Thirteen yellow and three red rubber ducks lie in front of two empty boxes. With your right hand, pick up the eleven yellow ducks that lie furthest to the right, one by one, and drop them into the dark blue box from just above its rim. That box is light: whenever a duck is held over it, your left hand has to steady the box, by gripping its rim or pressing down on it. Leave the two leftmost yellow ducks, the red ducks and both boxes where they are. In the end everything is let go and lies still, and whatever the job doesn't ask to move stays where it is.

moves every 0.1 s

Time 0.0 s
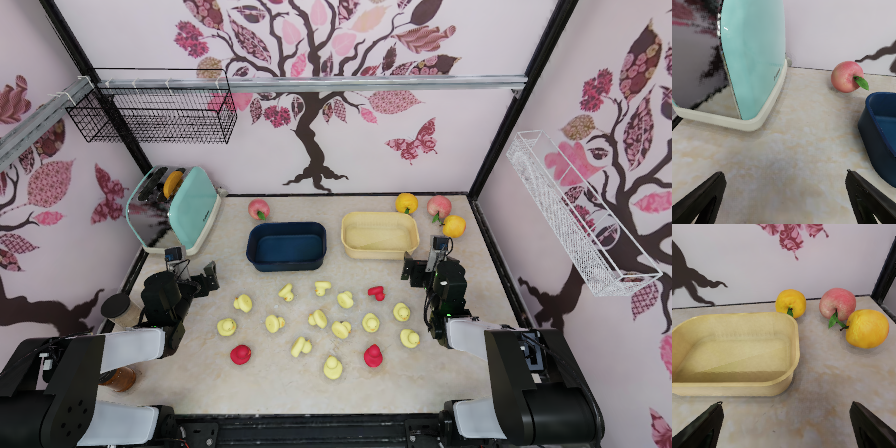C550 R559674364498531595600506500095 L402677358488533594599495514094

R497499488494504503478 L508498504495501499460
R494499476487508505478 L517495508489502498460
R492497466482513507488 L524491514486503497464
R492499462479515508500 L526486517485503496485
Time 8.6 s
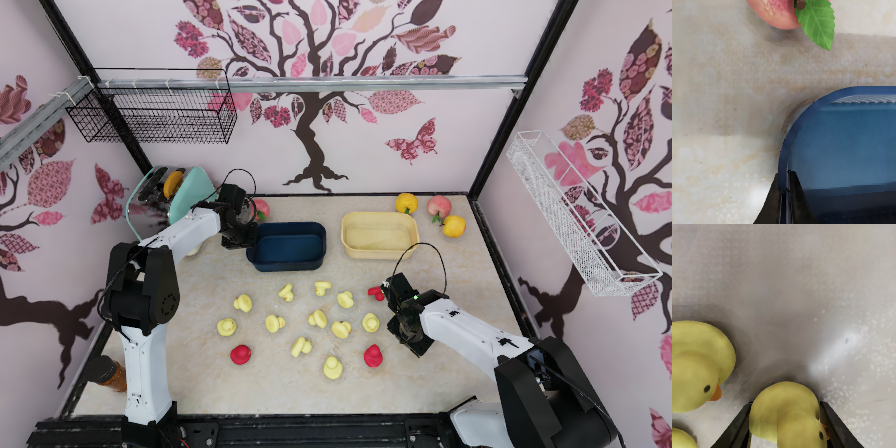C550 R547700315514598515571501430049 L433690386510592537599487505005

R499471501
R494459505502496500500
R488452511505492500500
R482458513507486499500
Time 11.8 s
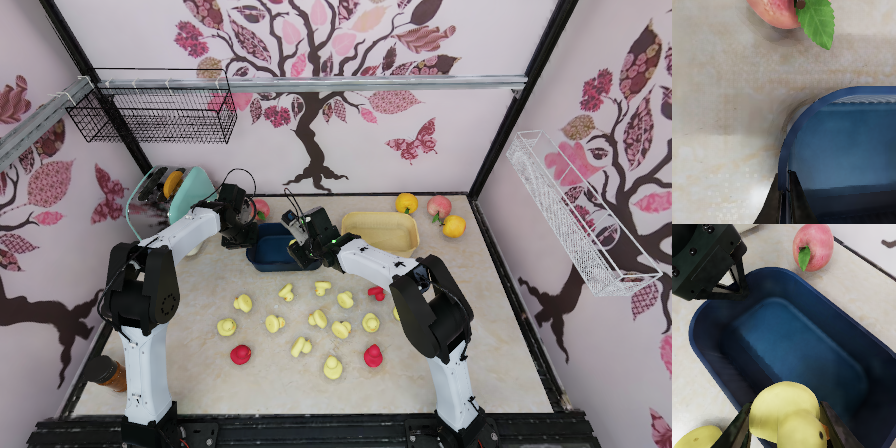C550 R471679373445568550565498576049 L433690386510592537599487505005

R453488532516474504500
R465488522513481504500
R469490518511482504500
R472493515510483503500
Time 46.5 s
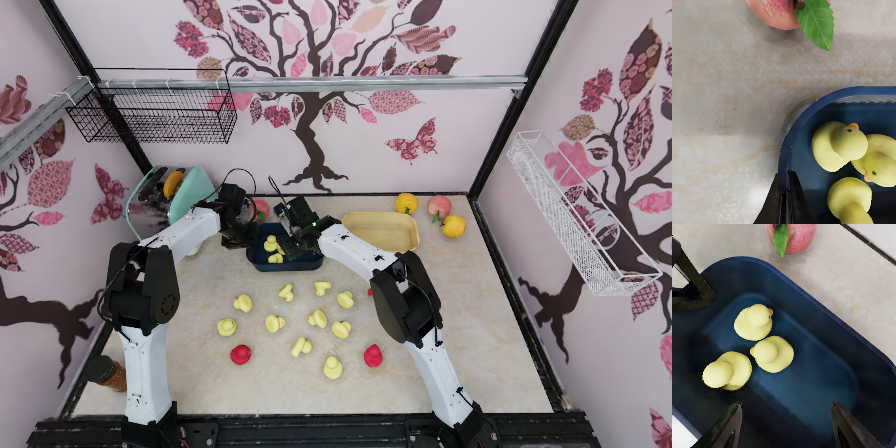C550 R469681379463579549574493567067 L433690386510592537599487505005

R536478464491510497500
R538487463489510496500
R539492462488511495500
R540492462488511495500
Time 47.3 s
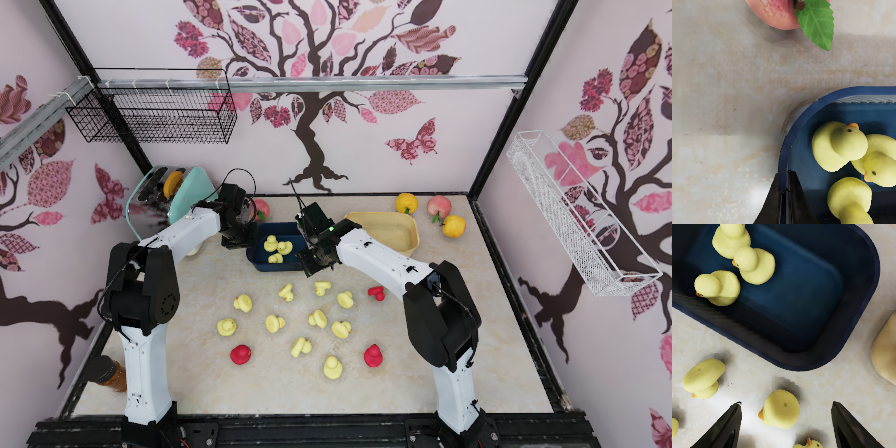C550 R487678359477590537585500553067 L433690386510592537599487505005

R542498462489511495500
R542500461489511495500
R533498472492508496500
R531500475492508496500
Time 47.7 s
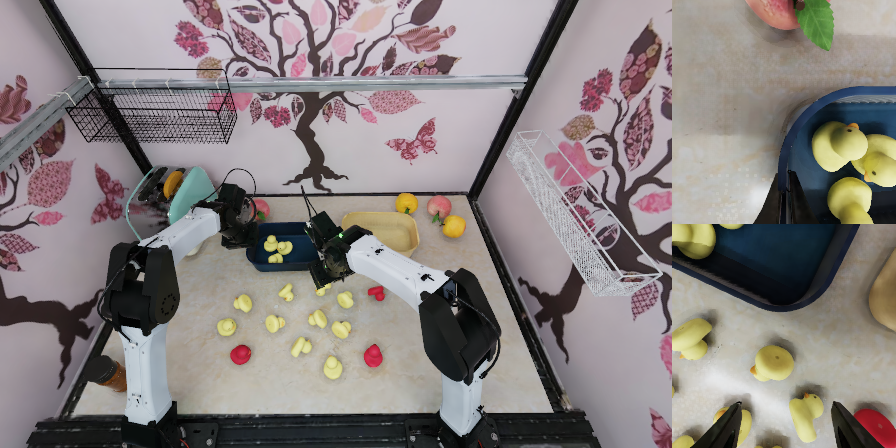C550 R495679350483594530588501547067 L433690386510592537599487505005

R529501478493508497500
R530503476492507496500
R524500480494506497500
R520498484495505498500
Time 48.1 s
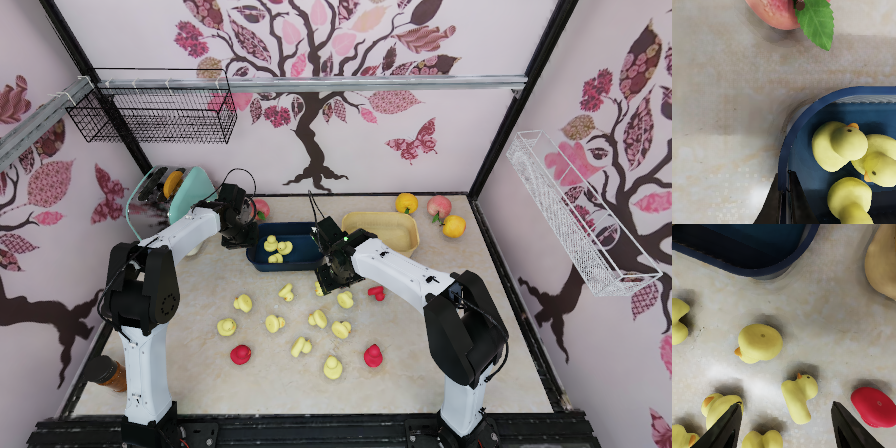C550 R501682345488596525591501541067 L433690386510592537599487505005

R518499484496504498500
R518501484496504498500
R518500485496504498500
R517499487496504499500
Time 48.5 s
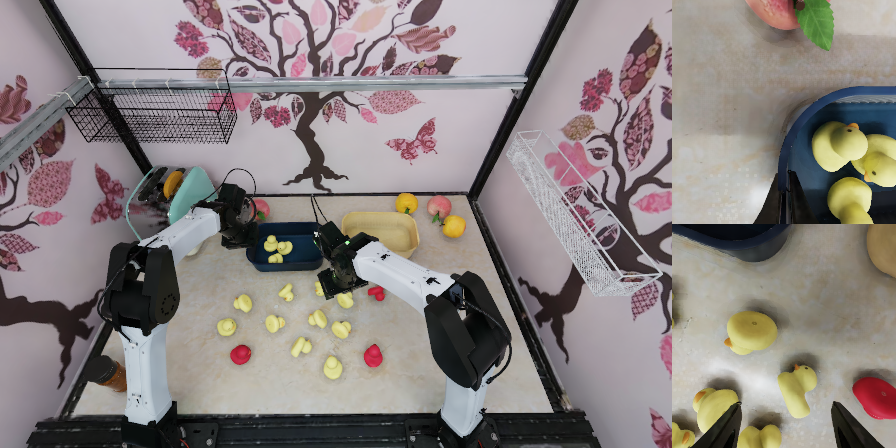C550 R503685343490597522592501539067 L433690386510592537599487505005

R516498488497504499500
R516498487497503499500
R514497487497503499500
R512495490497502499500
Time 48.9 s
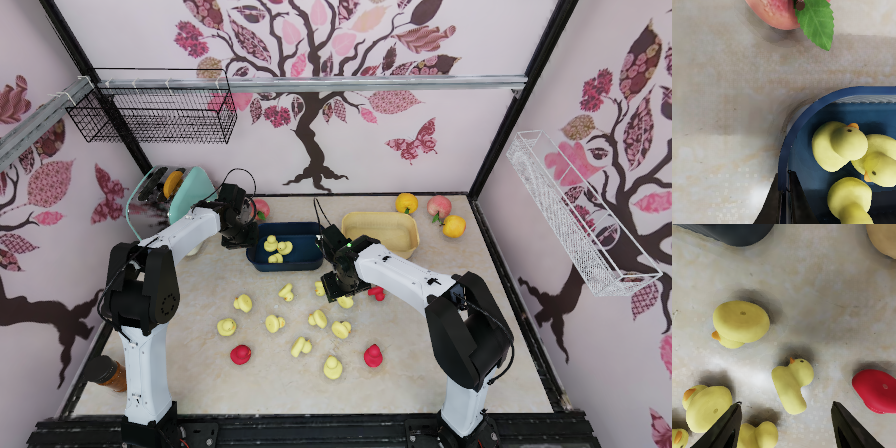C550 R505686341491597521593500536067 L433690386510592537599487505005

R510493492
R510493492
R510493492
R510493492
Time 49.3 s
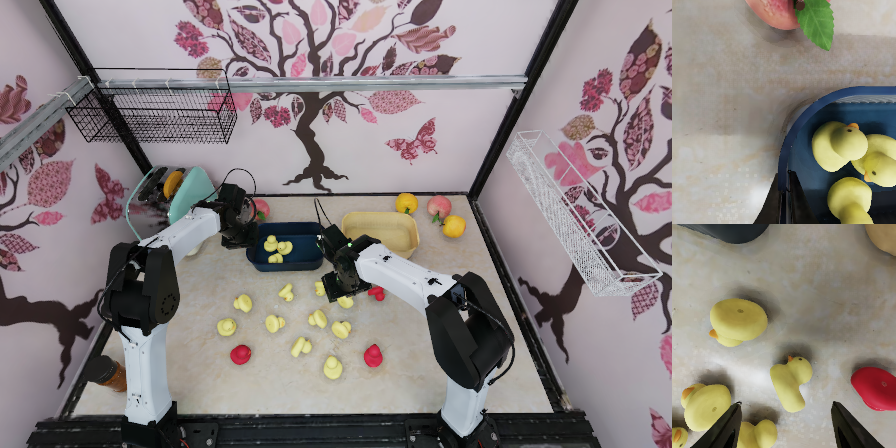C550 R505686341492598520593500536067 L433690386510592537599487505005

R508494493
R506496494
R503500495
R502502497
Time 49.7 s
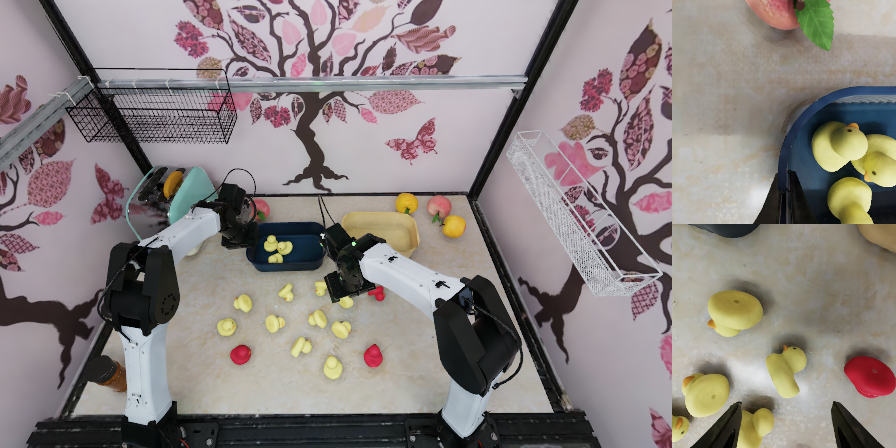C550 R507684339492598519594501535067 L433690386510592537599487505005

R501502499
hold
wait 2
R498511504
R497521507
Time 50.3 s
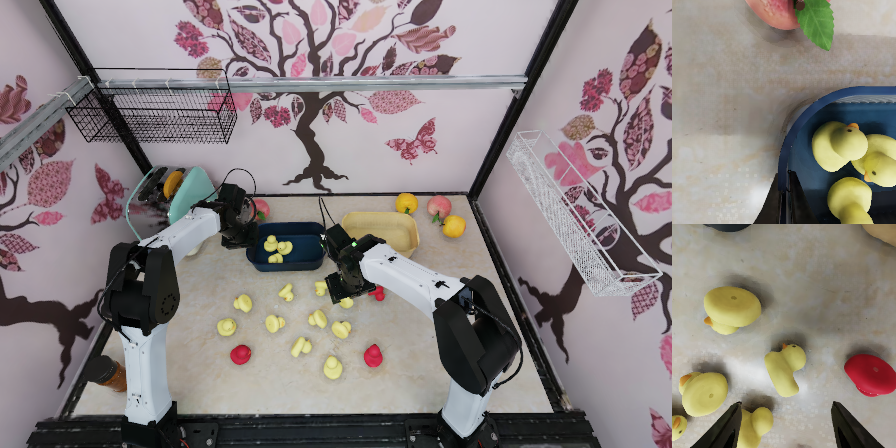C550 R508685339492598519594501535067 L433690386510592537599487505005

R496528509
R495530511
R495529510
R495521509
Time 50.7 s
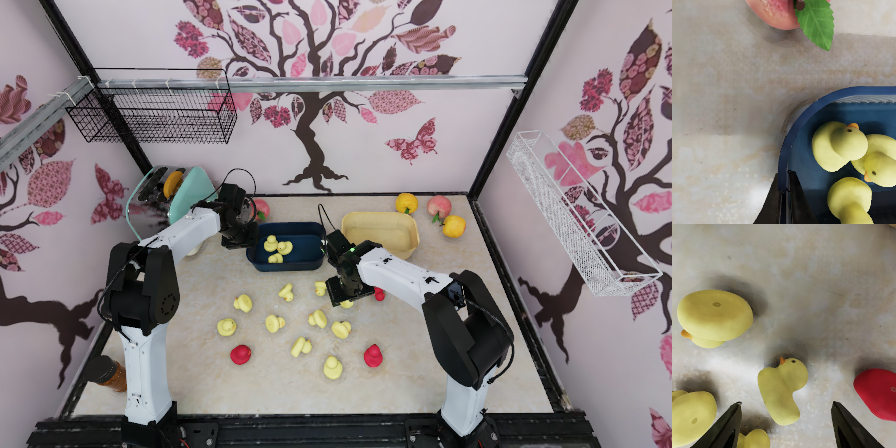C550 R508692340493598518594501534067 L433690386510592537599487505005

R495517508
R495516507
R496519506
R497520504
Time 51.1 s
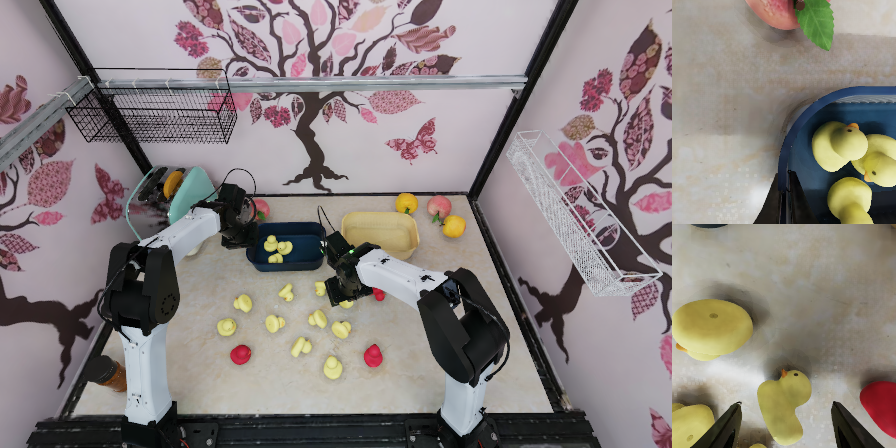C550 R507694341492598520594501534067 L433690386510592537599487505005

R498520504
R498519505
R498517505
R498514504
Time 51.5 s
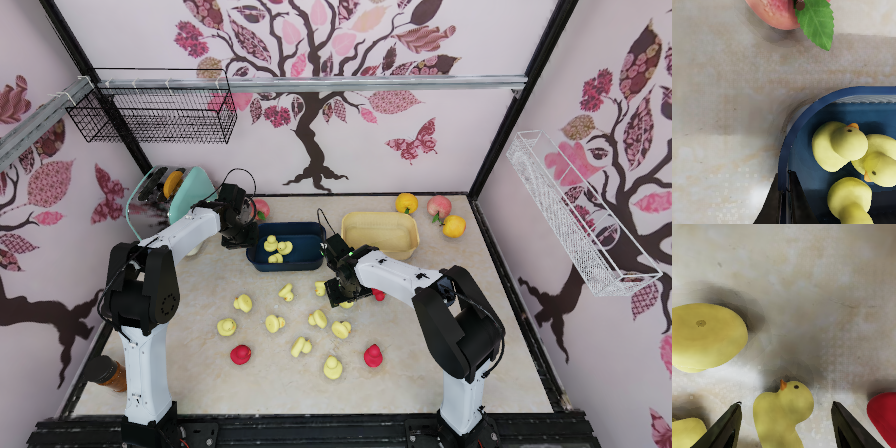C550 R507697342492598519594501534067 L433690386510592537599487505005

R498512502
R498510502
R498511501
R499510501
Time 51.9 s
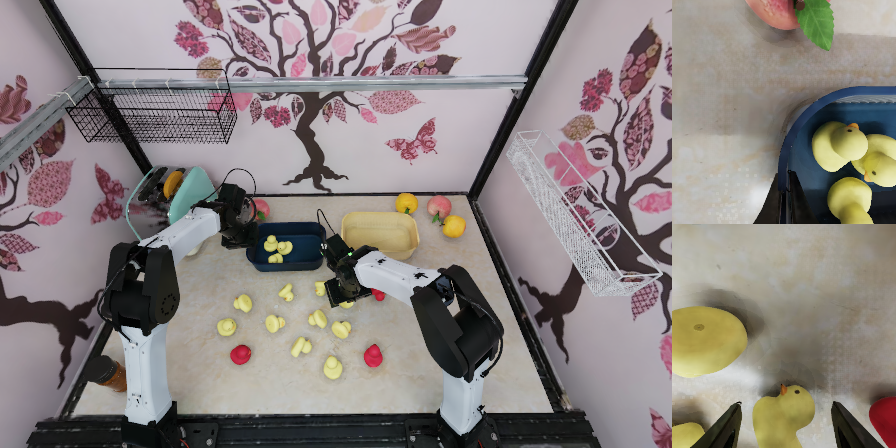C550 R506697342492598520594501534067 L433690386510592537599487505005

R499509501
R499505500
R499502501
hold
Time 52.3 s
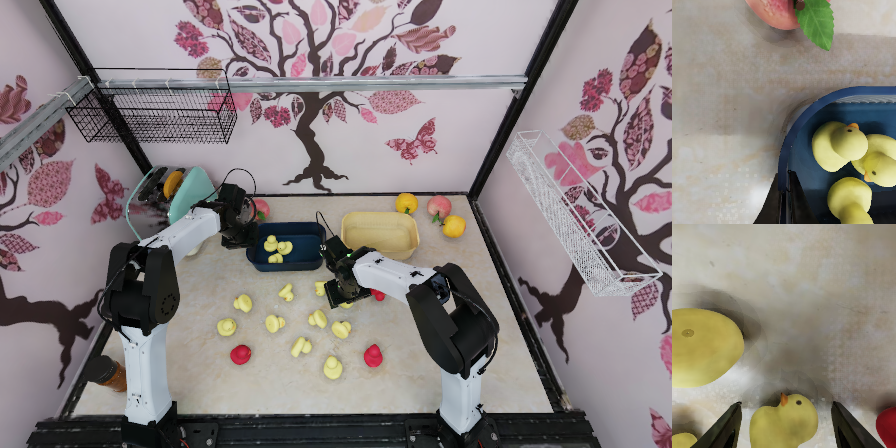C550 R506700343492598519594501535067 L433690386510592537599487505005

hold
hold
hold
R500500500500500500460
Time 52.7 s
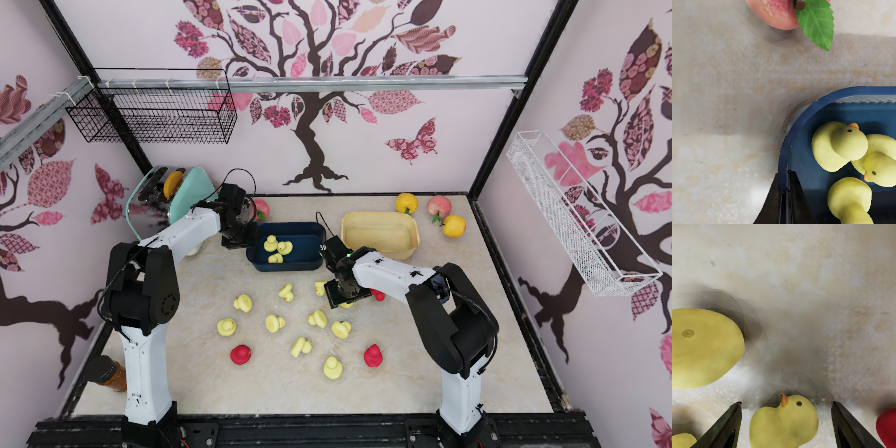C550 R506700343492598519594501535059 L433690386510592537599487505005

R500500500500500500460
R500500500500500500460
R500500499500500500464
R500500499500500500464
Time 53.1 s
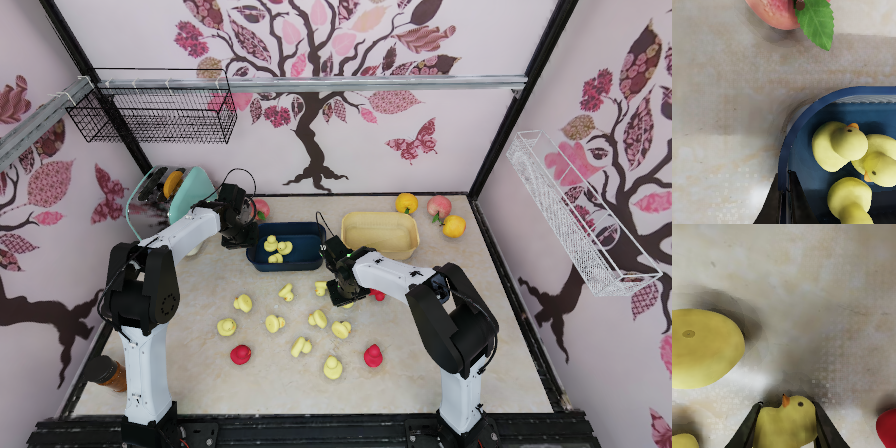C550 R506700343492598519594501535037 L433690386510592537599487505005

R500500499500500500464
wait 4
R500485500
R500471500
R497458502501500501490
R493446507504499503490
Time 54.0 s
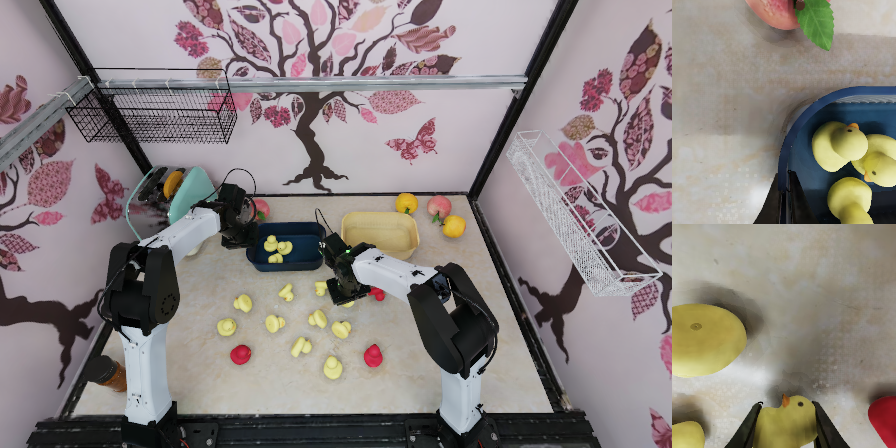C550 R506696343493598517594500535037 L433690386510592537599487505005

R487442511507498505490
R483443513508497506490
R477451517508496507490
R472457519507495507490
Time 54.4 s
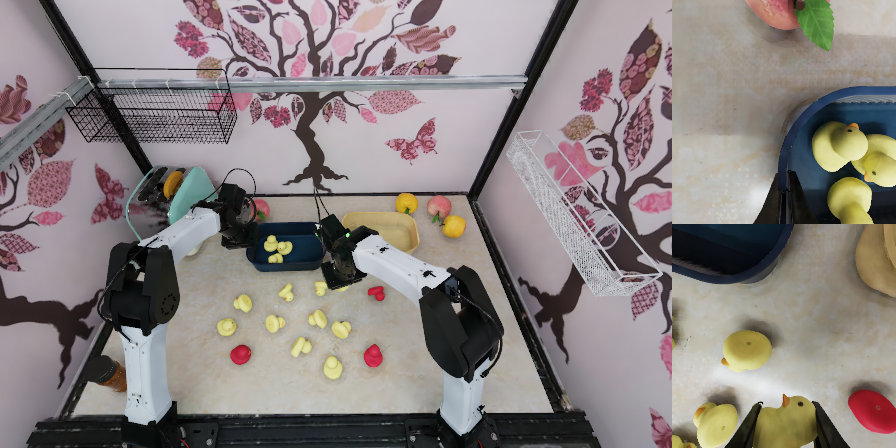C550 R501682349487596524593503536037 L433690386510592537599487505005

R467466521507494506490
R465477523506494505490
R464490523505494504490
R464494523505495504490
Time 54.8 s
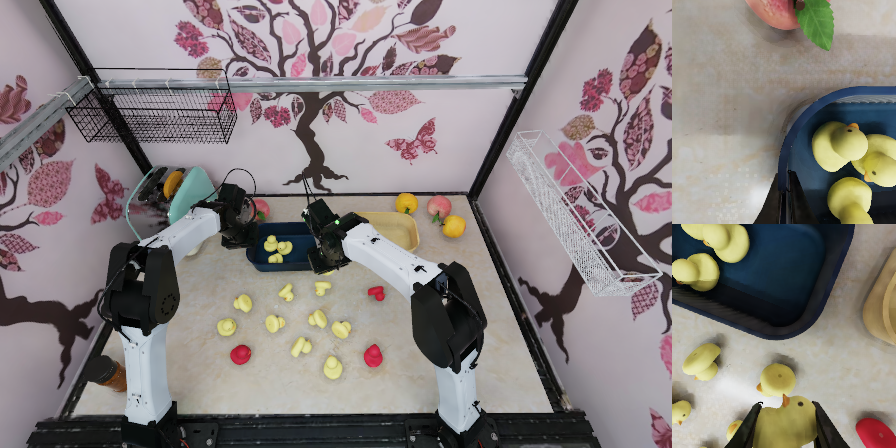C550 R491677357481594530591505541037 L433690386510592537599487505005

R463493525506495505490
R460491528507495507490
R459491530508495508490
R458493531509494508490
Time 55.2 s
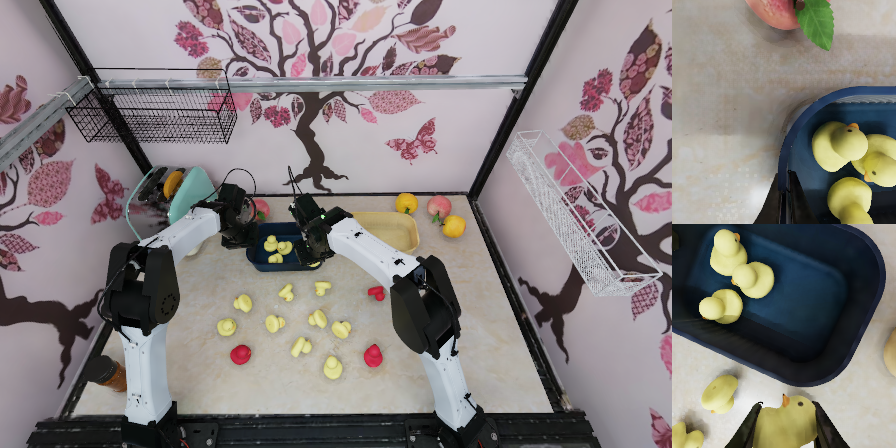C550 R481678365476591533589507545037 L433690386510592537599487505005

R469493521507496506490
R471494519507496506490
R472494518507496506490
R470494521507496506490
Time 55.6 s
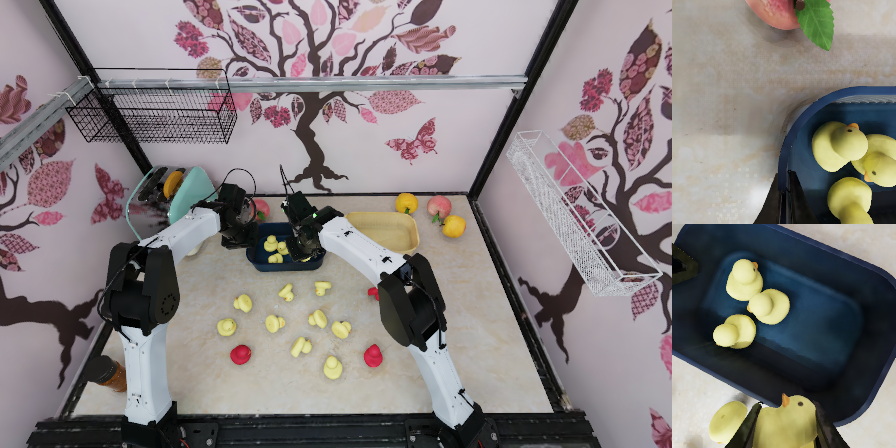C550 R474679370472589536587508548037 L433690386510592537599487505005

R476494516506497505490
R479495513506497505490
R482495511505497505490
R481494512506497505490
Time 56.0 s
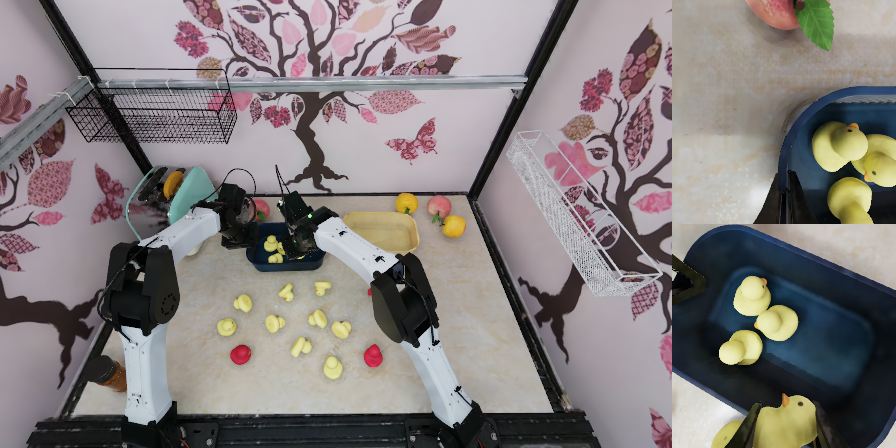C550 R471681372470588537586509550037 L433690386510592537599487505005

R481496512505497505490
R482496511505498504490
R482494511505498505490
R482493510506498505490
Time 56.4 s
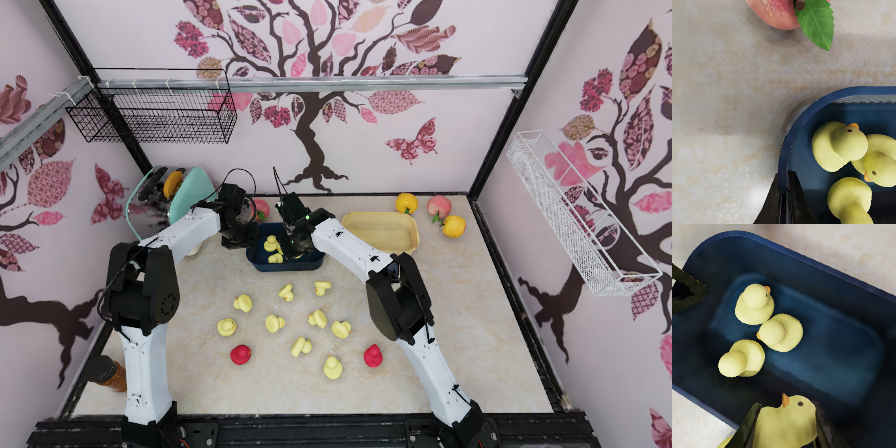C550 R468683375468587538586510551037 L433690386510592537599487505005

R483492510506498505490
R485492508505498504490
R487492507504498503490
R488491506504498503490
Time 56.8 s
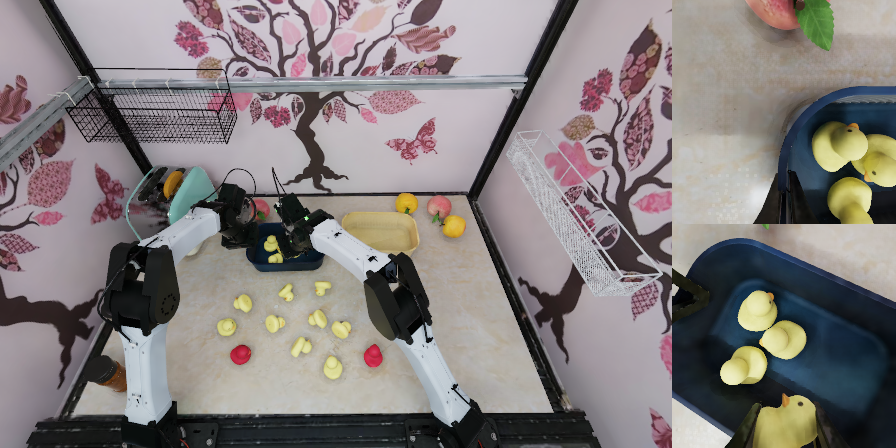C550 R467684376467586539585510551037 L433690386510592537599487505005

R489490505504498503490
R490490504503498503490
R490490504503499503490
R492492504503499503490
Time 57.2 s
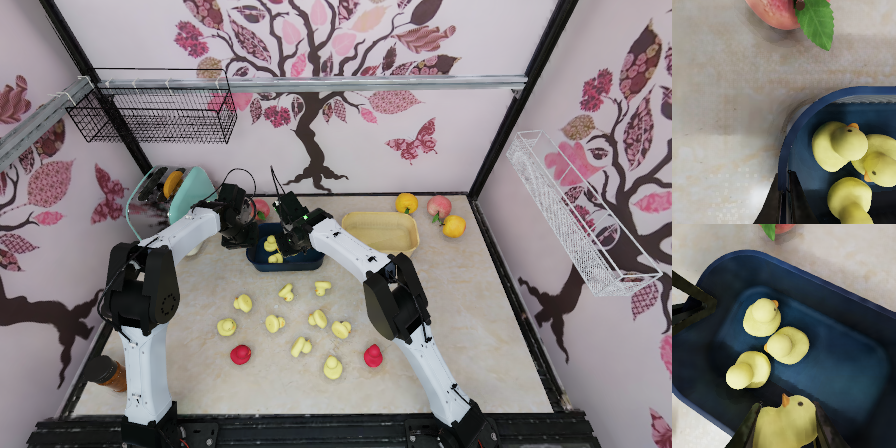C550 R465682377465585540585510552037 L433690386510592537599487505005

R495496502
R498499501
hold
hold
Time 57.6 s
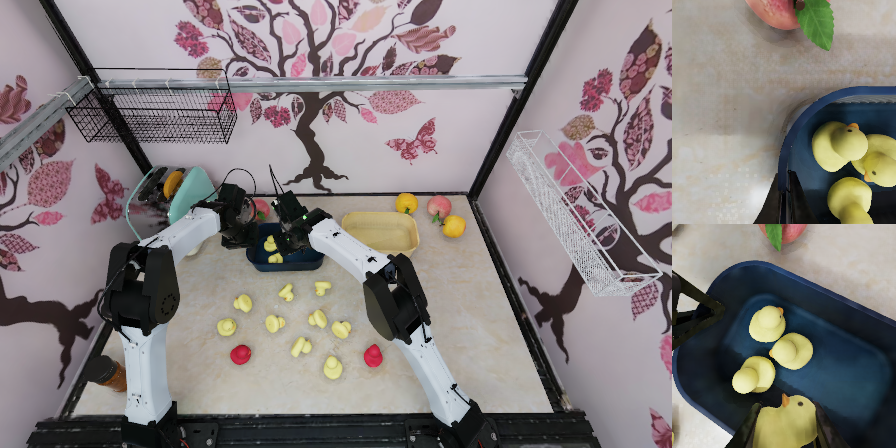C550 R464681377463583541584511553037 L433690386510592537599487505005

hold
R501501500500500500528
R501501500500500500528
R501501499499500499525
R502502499
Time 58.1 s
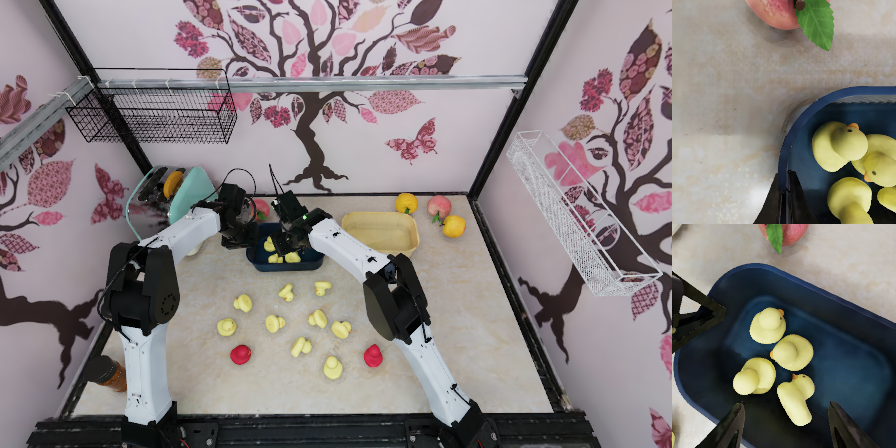C550 R463681377463583542584511553063 L433690386510592537599487505005

R502502499
R502502499
hold
R508495490499496498500
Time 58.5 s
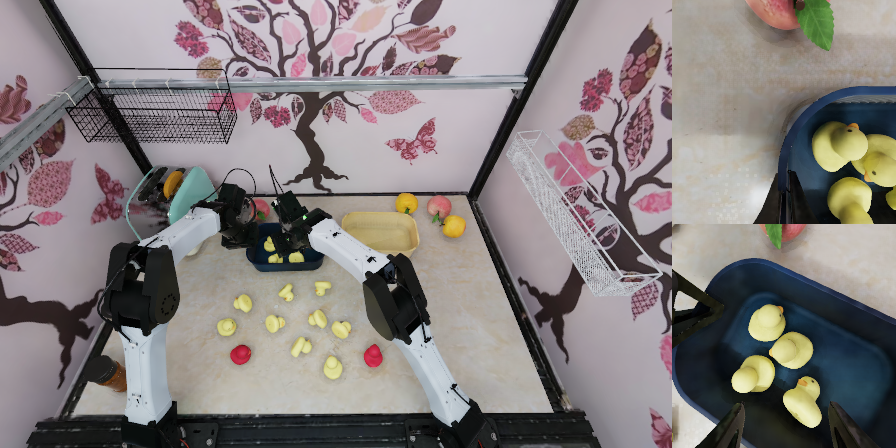C550 R464682377464584541584510553063 L433690386510592537599487505005

R516489480499492496500
R523486471498489495500
R527474466500487496500
R525464467502486498500
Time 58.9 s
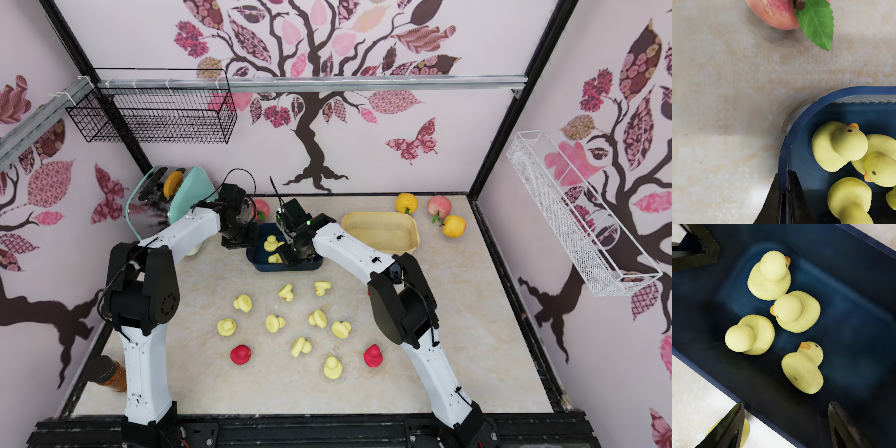C550 R469686369467589532580508560063 L433690386510592537599487505005

R526465467502486498500
R527473468502486497500
R530482466500486496500
R531487464499486495500
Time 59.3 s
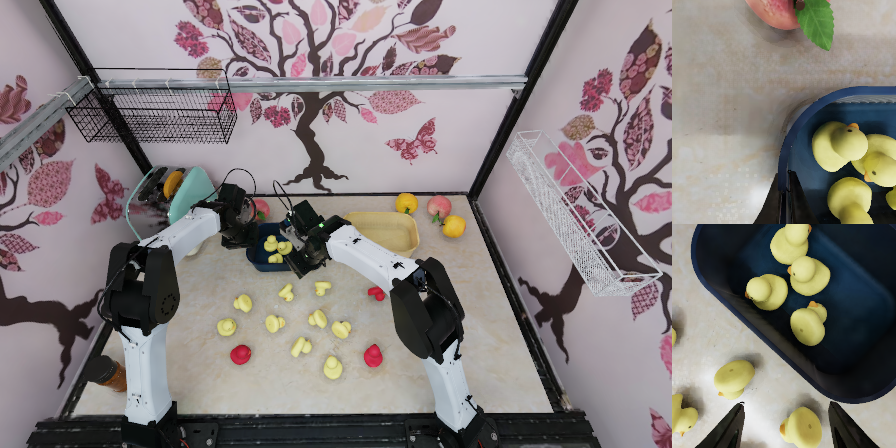C550 R478679357466590527569504572063 L433690386510592537599487505005

R530487464499486495500
R530486464500486495500
R530487464500486496500
R531489463499486496500
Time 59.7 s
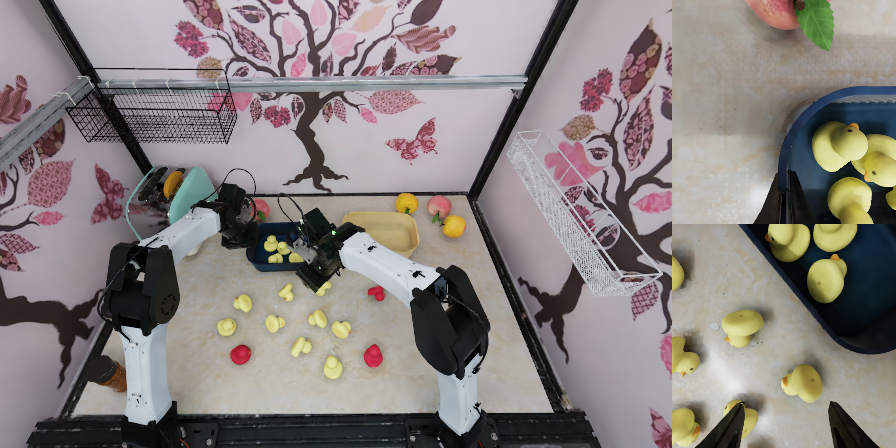C550 R486678347469593520559502581063 L433690386510592537599487505005

R531490463499486495500
R531493463498486495500
R531495462498486495500
R531498461498486495500
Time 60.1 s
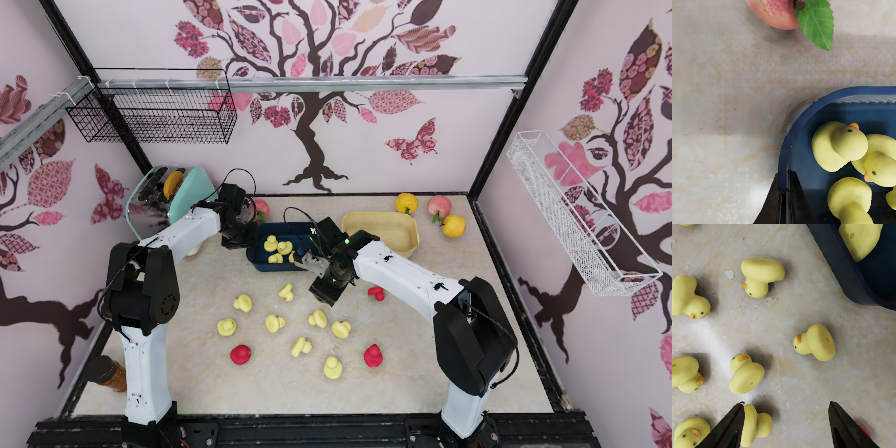C550 R495678337472595514547501588063 L433690386510592537599487505005

R531500461498486495500
R522498472499490497500
R520500475499491497500
R518502477499491498500
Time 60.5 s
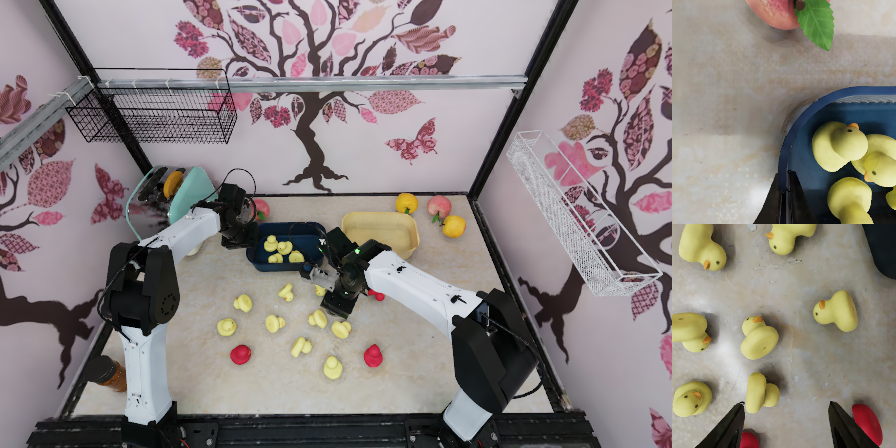C550 R501680329476596510538500593063 L433690386510592537599487505005

R520504475498491497500
R515500481499494498500
R513500484499495499500
R512501485499495499500
